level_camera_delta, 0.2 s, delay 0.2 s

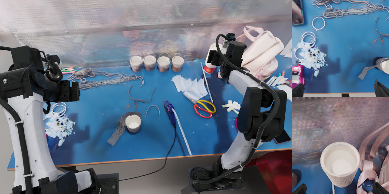R 357 634 662, 11 42 90, 99 0 -12, 85. L -293 517 348, -3 88 48, 100 0 7, 92. Camera 828, -1 84 54, 100 1 0

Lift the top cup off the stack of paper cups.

R503501520500500500499
